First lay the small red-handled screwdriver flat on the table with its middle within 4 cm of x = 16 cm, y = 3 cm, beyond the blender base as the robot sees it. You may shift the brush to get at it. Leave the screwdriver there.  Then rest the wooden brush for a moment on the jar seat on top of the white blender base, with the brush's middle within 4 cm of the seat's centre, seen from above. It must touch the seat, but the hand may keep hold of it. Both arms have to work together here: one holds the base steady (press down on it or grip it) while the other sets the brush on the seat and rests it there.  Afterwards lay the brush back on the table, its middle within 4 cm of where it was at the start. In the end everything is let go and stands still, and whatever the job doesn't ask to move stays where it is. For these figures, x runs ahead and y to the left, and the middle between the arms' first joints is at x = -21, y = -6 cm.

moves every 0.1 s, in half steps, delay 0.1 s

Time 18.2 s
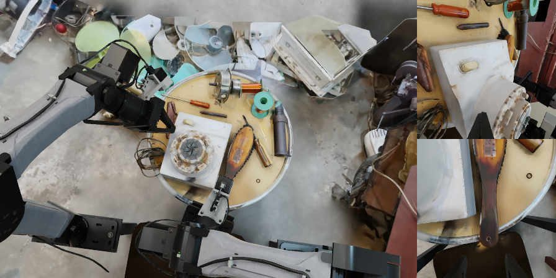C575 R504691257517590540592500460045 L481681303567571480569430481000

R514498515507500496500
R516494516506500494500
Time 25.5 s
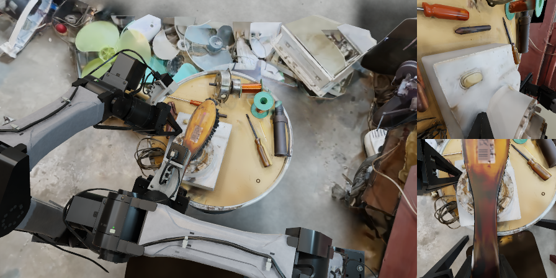C575 R483665269519588543591501459029 L485687304571568481565427480000

R501510495 L489520493499500510500
R501514495 L489520493499500510500
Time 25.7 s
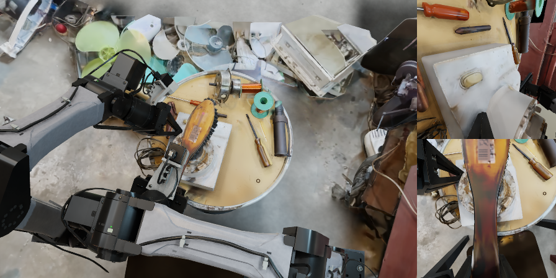C575 R483666269519588543591500459029 L485687304571568481565427480000

R498516497 L489520493499500510500
R493516497 L489522493497500511500
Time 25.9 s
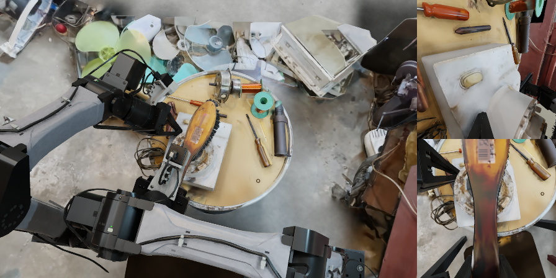C575 R483667268521588542591498459029 L485687304571568481565427480000

R492516498 L488522491497500511500
R491514496 L489520493497500511500
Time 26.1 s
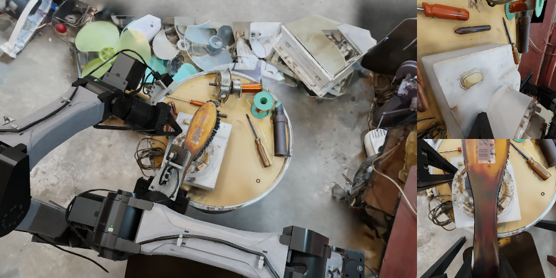C575 R484668269521588543591498459029 L485687304571568481565427480000

R490510495 L489520493499500510500
R489508490494500506490 L489520493499500510500
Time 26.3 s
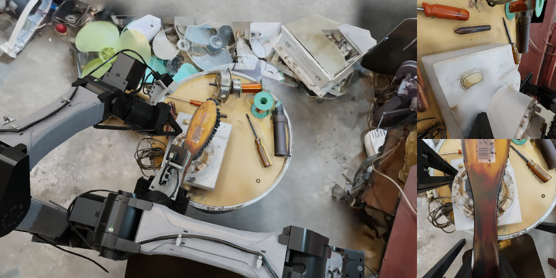C575 R484669269522587544591497459029 L485687304571568481565427480000

R488506488494500506490 L489520493499500510500
R488506488494500506490 L489522493497500511500
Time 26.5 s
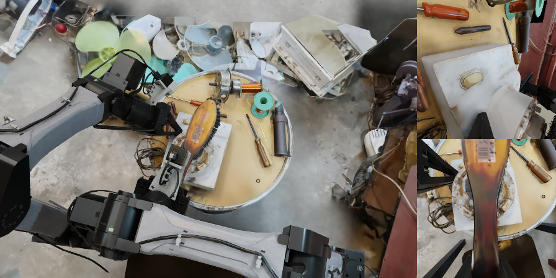C575 R484669269522587544591498459029 L485687304571568481565427480000

R488506488494500506490 L489520493497500511500
R489506490494500506490 L489520493497500511500
R489506490494500506490 L489520493499500510500
R490506492494500506490 L489520493499500510500
R490506492494502506490 L489520493499500510500
R491504493496502505490 L489522493497500511500
R491504493496500505490 L489522493497500511500
R491504493496500505490 L489520493497500511500
R494504494496500505490 L489520493499500510500
R496504493 L489520493499500510500
R499502494 L489520493499500510500
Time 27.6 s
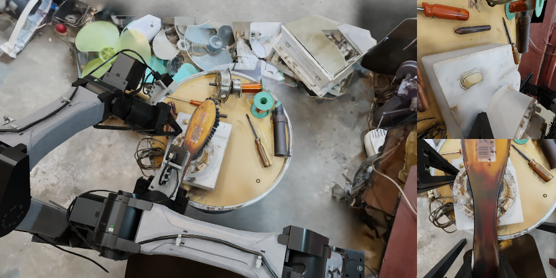C575 R483670269521587544591498459029 L485687304571568481565427480000

R499502494 L489522493497500511500
R500500496 L489522493497500511500
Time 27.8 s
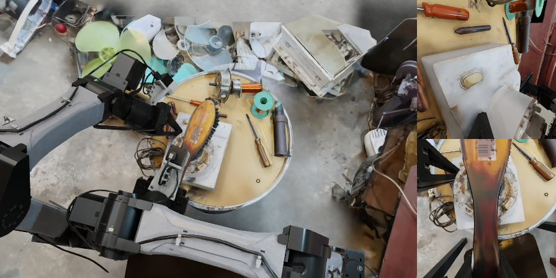C575 R483670269520588544591499459029 L485687304571568481565427480000

L489520493497500511500
R504496500 L489520493499500510500
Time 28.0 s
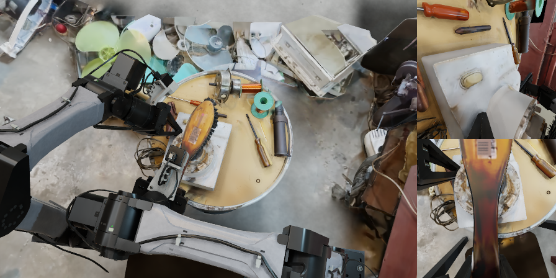C575 R482670269520588543591500459029 L485687304571568481565427480000

R504496500 L489520493499500510500
R504496500 L489520493499500510500
R504496500 L489522493497500511500
R504496500 L489522493497500511500
R504496500 L489522493497500511500
R504496500 L489520493499500510500
R504496500 L489520493499500510500
R504496500 L489520493499500510500
R504496500 L489522493497500511500
R504496500 L489522493497500511500
R504496500 L489522493497500511500
R504496500 L489520493499500510500
R505496501 L489520493499500510500
R505496501 L489520493499500510500
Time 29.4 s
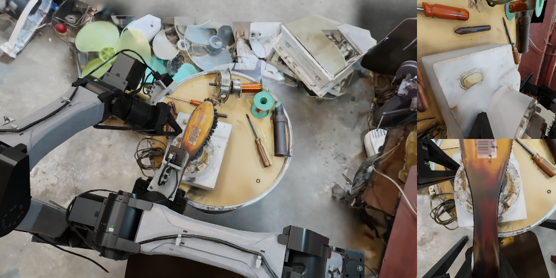C575 R482670269519589542591500459029 L485687304571568481565427480000

R505496501 L489520493497500511500
R504498502 L489522493497500511500
